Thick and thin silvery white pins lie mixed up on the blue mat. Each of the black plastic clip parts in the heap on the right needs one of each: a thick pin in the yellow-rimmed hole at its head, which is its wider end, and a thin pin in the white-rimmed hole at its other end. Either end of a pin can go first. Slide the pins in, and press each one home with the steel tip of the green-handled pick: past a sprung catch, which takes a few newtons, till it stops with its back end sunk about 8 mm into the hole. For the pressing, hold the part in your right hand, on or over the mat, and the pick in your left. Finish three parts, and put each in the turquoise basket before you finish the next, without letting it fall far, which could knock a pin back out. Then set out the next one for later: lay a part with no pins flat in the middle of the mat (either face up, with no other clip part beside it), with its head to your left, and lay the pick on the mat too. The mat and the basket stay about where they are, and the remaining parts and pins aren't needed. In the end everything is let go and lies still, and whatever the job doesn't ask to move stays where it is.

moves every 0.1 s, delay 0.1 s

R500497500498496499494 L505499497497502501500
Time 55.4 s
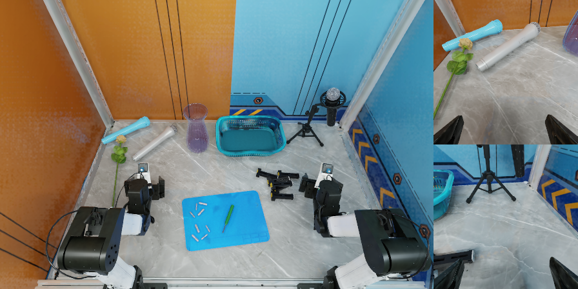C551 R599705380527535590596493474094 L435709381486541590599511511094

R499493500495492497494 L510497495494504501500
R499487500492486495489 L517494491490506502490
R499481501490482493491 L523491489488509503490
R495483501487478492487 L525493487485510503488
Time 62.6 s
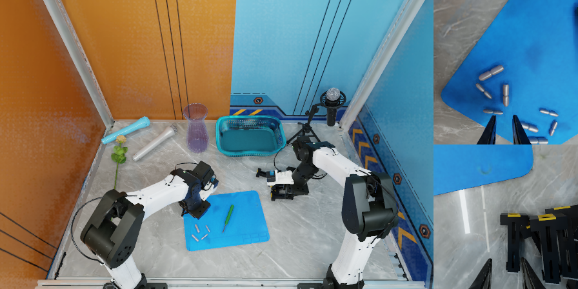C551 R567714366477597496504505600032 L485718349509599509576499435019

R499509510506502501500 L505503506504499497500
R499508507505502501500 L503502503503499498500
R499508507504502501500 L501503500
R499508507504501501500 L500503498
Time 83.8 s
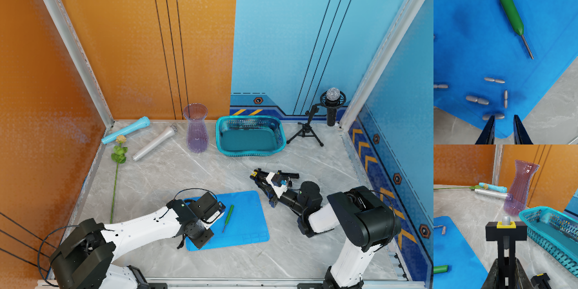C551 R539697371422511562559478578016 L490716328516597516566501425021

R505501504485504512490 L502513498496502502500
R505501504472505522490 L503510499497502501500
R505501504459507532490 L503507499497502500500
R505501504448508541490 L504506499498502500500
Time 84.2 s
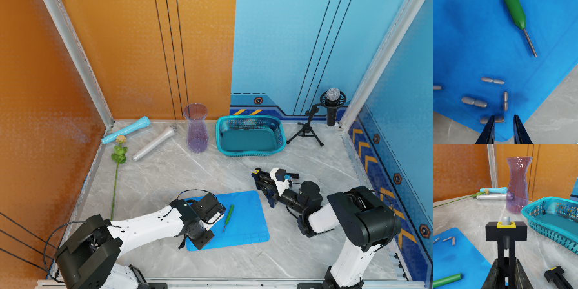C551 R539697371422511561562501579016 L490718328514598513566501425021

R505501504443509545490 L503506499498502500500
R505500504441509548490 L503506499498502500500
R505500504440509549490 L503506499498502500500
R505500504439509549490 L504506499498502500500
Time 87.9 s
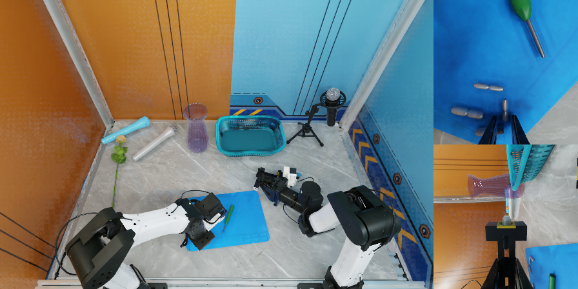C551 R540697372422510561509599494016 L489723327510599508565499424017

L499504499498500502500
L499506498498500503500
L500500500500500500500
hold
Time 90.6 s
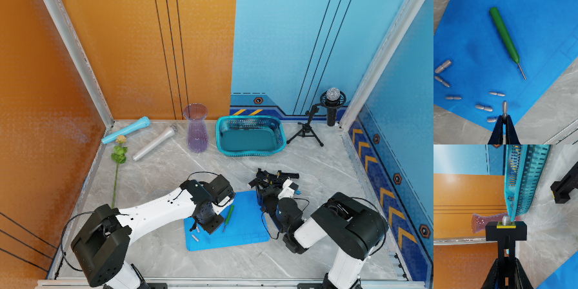C551 R539698372462511592507599492016 L499707336513599510568499427004

R494498493500499501490 L513487511499494503497
R488497490500497501490 L515484512499494503497
R485498488500495501490 L520481516500494502497
R485497488500495501490 L518484514500495502497
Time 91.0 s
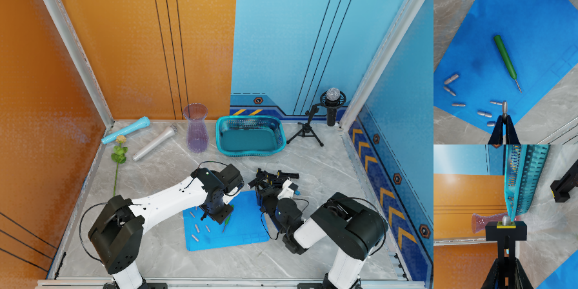C551 R538698372462511592507599492016 L506702341513599510572498430004

R484497487500494501490 L510490508499496503497
R483497486500494501490 L505495504499497504497
R483497485500494501490 L503498503499497504497
R485497486500494501490 L503498503500498503497
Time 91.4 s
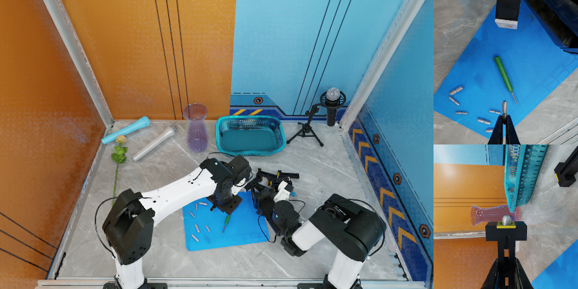C551 R533698369457511590508599492016 L511699346513599510574497432004

R488497488500495501490 L503497503500498503497
R489497489500496501490 L503497503
R489497489500496501490 L503497503
R489497489500496501490 L502498503
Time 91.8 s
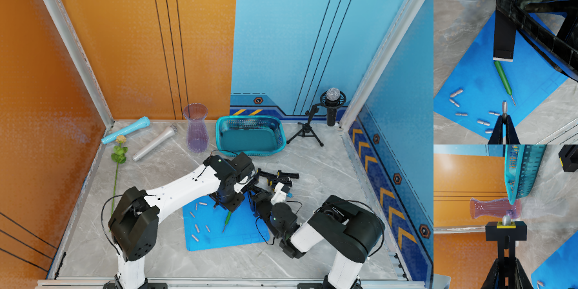C551 R530698366453511588508599492016 L513698347512599510574497433004

R490497490500496501490 L502498503
R493497492500497501490 L501498501
R495497494
R496497495 L498499499
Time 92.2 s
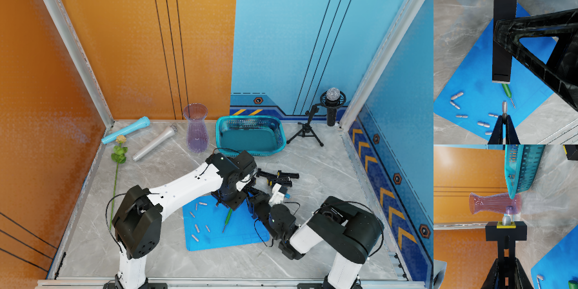C551 R528698365451511587508599492016 L514698348512599509574497433004

R497497495 L498499499
R497497495
R497497495
R497497495
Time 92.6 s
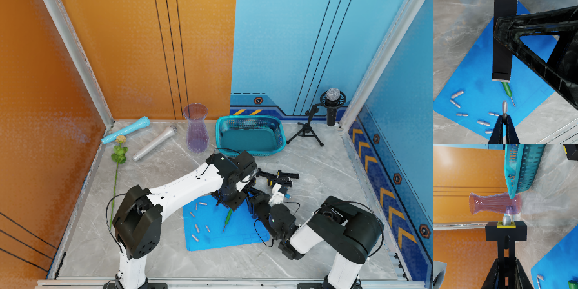C551 R528698365451511587508599492016 L514698348511599510574498433004

R497497495
R497497495
R498498496
R499500497
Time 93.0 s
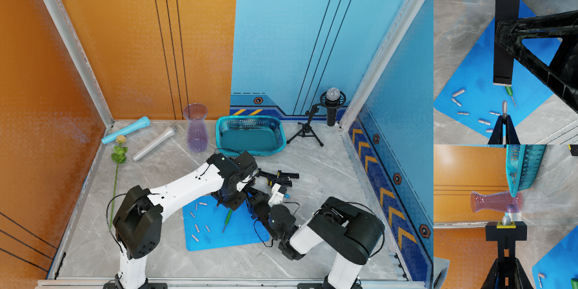C551 R527697364450510586508599493016 L513698348510599510575499434004

R501502498
R501502498
R501502498
R501502498
R501502498
R501502499
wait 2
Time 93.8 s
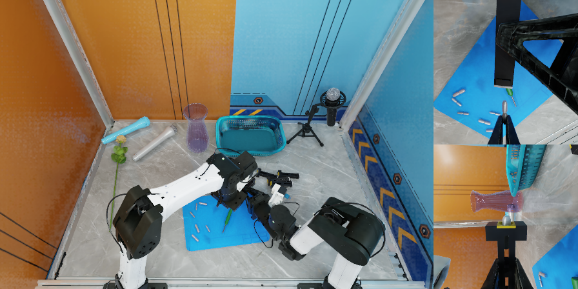C551 R527697364450510586507599493016 L513698348510599510575499434004

hold
R498501497 L500500501
R495501495499498500490 L499500502500499499497
R495500495
R496501496
R495502495499498500490
R496503496
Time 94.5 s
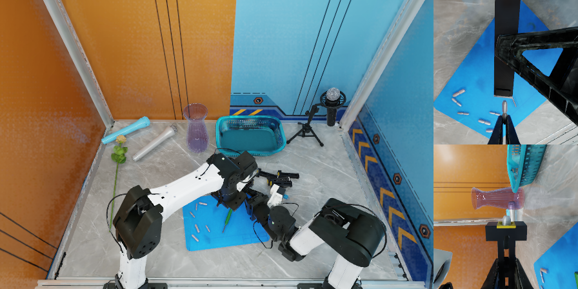C551 R525697362448509585507600493016 L513698348510599510575499434004

R498503498
R499503499
R500503499
R500503499
R500503499
R500503500
R499503500
R499503500
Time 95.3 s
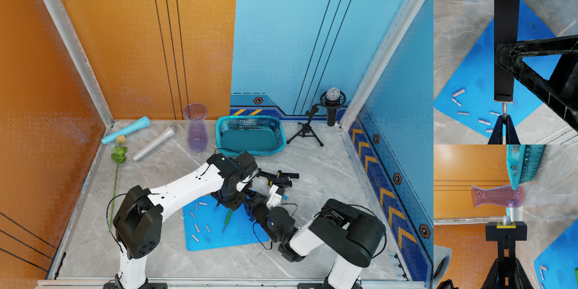C551 R525697362447509584506600493016 L513698348510599510575499434004

R500503500
R500503500
R499503500
R500503500
R500503500
R499503500
R500503500
R500503500
R500503500
R500503500
R500503500
R500503500
R500503500
R500503500
R500503500
R500502500
R500503500
R500502500
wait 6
R497501497500499499490
R493501495500498499490 L500499500
R491501492500497499490 L500500499
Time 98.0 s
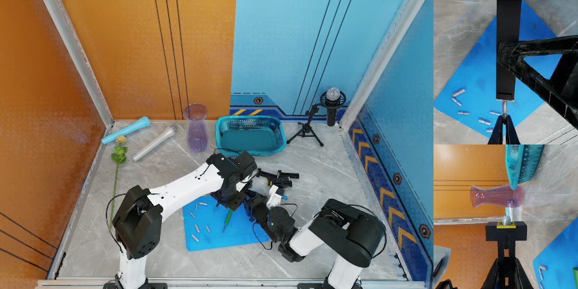C551 R524697361447510584507599492016 L513698348510599510575499434004

R490500492500496500490
R491499492501497500490
R491499492501497500490
R491499492501496500490 L503498503502500499497
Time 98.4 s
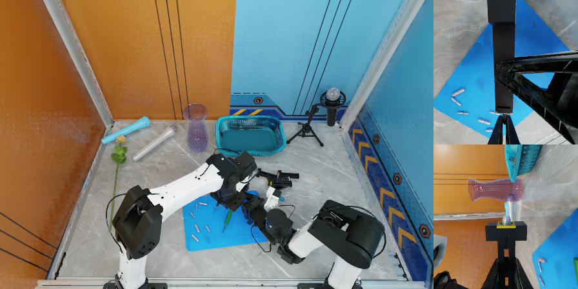C551 R521697358444511582508599492016 L513698348510599510575499434004

R492499494500496500490 L506497506503500498497
R494499496500497500490 L507497507503500497497
R492499494500495500490 L510495510505500496497
R490499492500494500490 L512494512506500495497
R489499491500494500490 L513494513506500494497
R487499490500492500490 L515492516508500493497
R485499488500491500490 L518491519509500492497
R484499487500490500490 L519491519509500492497
R483500485500489500490 L521489522510500491497
R481500484500488501490 L523488524511500490497
R480499483500487501490 L524487526512500489497
R478500481500486501490 L526486528513499488497
R477499480500485501490 L528484530514499487497
R475500479500484501490 L530484531515499486497
R476499479500484501490 L529484531515499486497
R476499479500484501490 L529484531515499486497
R476499479500484500490 L530483531515499486497
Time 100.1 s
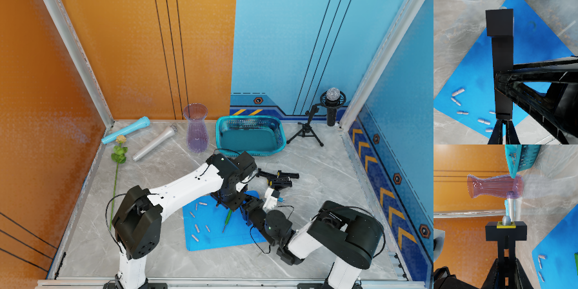C551 R520697358443511581508599492016 L513698348510599510575499434004

R476499479500484500490 L529483531514499487497
R476499479500484501490 L529484531514499487497
R476499479500484500490 L530483531514499487497
R476499479500484500490 L530483531514499487497
R476499479500484500490 L529483531514499487497
R483499485500489500490 L522487523511500490497
R489499491500493500490 L515491515507500494497
R496499497500497500490 L508495507503500497497
R502499503501501500490 L500499499500500501497
R502499503 L501499500500500500519
R503499503 L501499500500500500519
R510499509501504500490 L501499500500501500514
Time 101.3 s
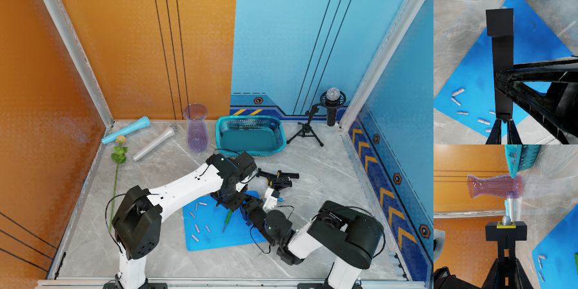C551 R520697358443511581508599492016 L513698348510599510575499434007

R518499516501507500490
R529499525501511500490 L499497498
R536499529501513500490 L497496496
R531499525501511500490 L495496495
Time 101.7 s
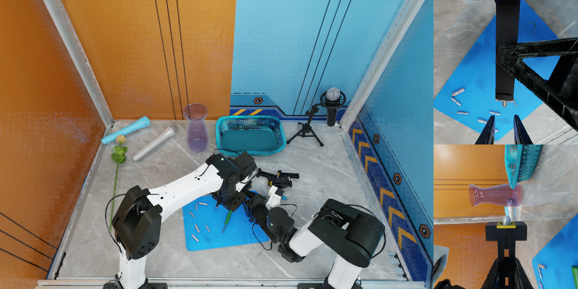C551 R526698362449511585507599492016 L513698348510599510575499434022

R532499523501511500490 L496498495
R534499523501511500490 L498500497
R532498520501510500490 L499502498
R535498520501511500490 L498505496499498501500
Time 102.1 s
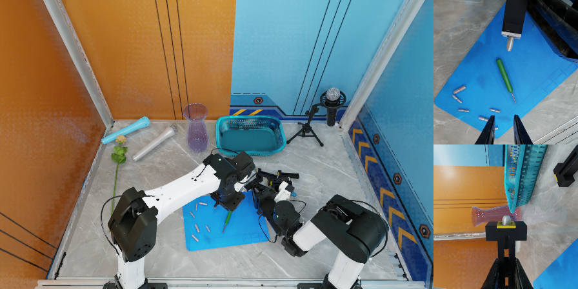C551 R536698370460511591506599491016 L512696347511599511575499434022

R536499519501512500490 L498508494498496501500
R533499517501511500490 L498508494498495501500
R522498511501507500490 L504516497498490500500
R510498505501503500490 L508524499497485498500
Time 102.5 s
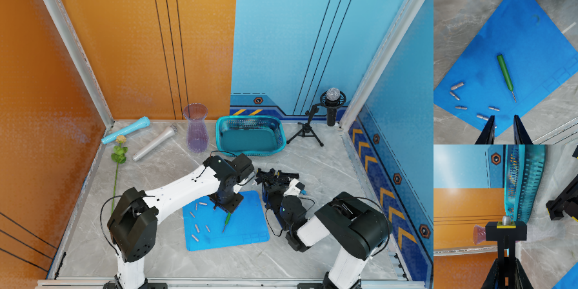C551 R546698375470511595505599490016 L511698346510599509578498438022

R505498502 L511532500496480498500
R504498502 L513537500495478498500
R504498502 L513531500496484499500
R504498502 L510532498495488501505
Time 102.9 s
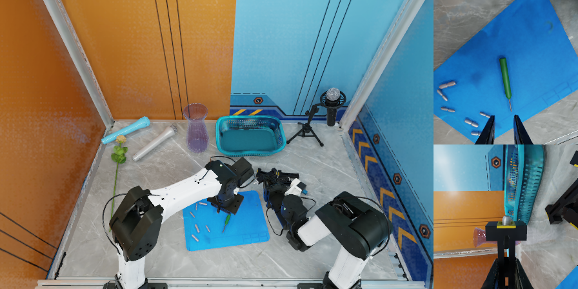C551 R547698376471511595505599490016 L512705347510599510588496453022

R504498502 L509529497495491502505
R504498502 L507530496495493503500
R504498502 L505526495495495503500
R503498501 L502524494495498504500
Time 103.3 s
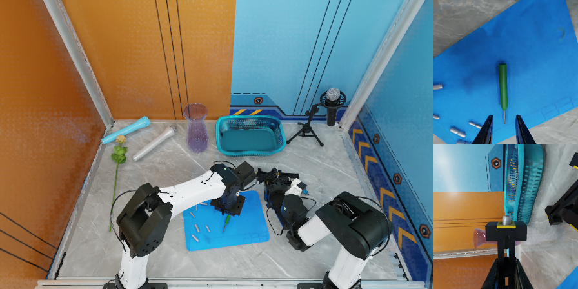C551 R548698376471511595505599490016 L514710347509599508593495463026

R501498501 L501521494495499504500
L500522494495500505500
L500523494495501505500
L500522494495501505500
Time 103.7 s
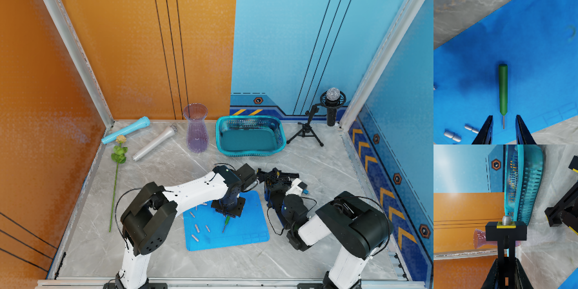C551 R548698376472511595505599490016 L514714347507600506593495465026

L500522494495501505500
L500520494495501504500
L500517494496501504500
L501513495497501503500
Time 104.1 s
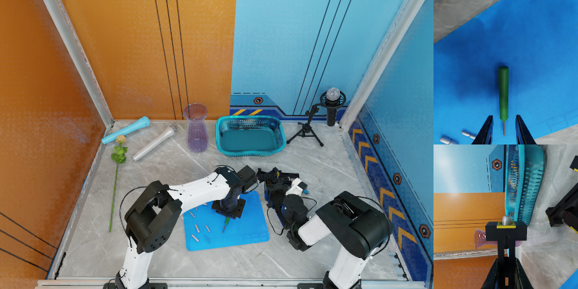C551 R548697376472510595505599491016 L514717347505600505594497465026

L501512495497501503500
L501512495497501503500
L501512495497501503500
L501512495497501503500
L501512495497501503500
L501510496497501502500
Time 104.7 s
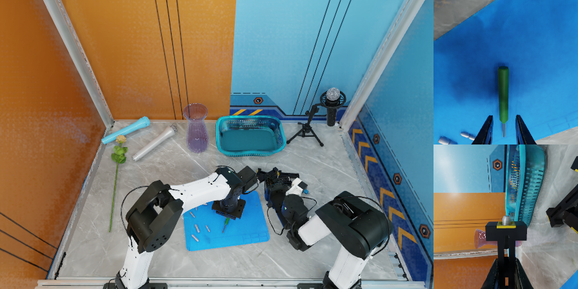C551 R548697376472510595505599491016 L514717347505600504594497465026

L501505497
hold
hold
hold
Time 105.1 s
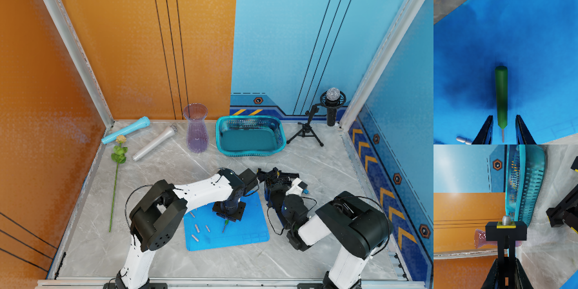C551 R548697376472510595505599491016 L514720346503600502593498465026

hold
L499501500
L499503501500501501500
L498505500499501502500
L498507500
L498508500499500502500
L498507500499500502500
L497508500499500502500
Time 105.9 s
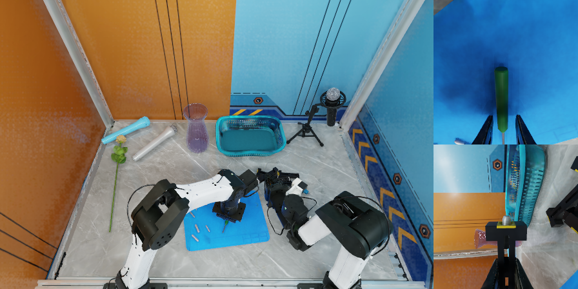C551 R548697376472510595505599491016 L513722345502600500594498465026

L497509499498501503500
L497509499498501503500
L497509499498501503500
L497509499
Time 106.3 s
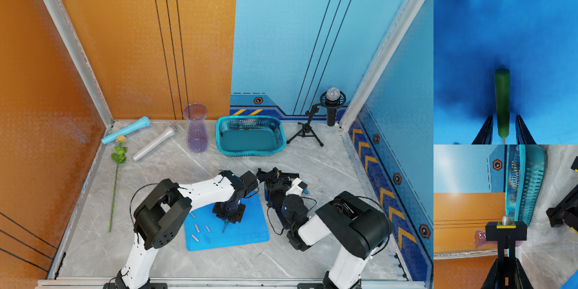C551 R548697376472510595505599491016 L513724345500600499594500465026

L500500500500500500500
hold
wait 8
L500500500500500500474
L500500500500500500474
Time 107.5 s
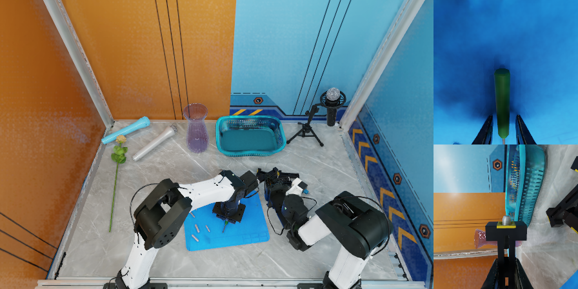C551 R548697376472510595505599491016 L513724345500600499594500465019

L500500500500500500490
L500500500500500500490
L499500500500500500490
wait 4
L499496499
L499492499
L499485499
L499478499
L500479500501480500490
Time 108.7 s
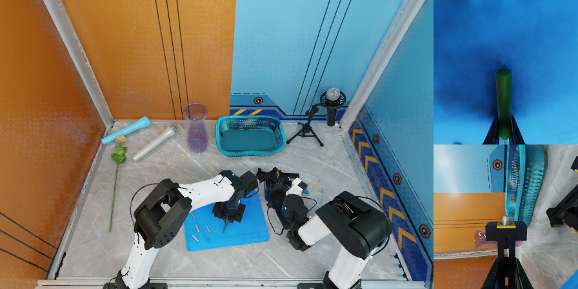C551 R548697376472510595505599491016 L513723345499600498594500465011

L501482501501460500490
L500486500501444500490
L500486500501435500490
L501487500502430499490
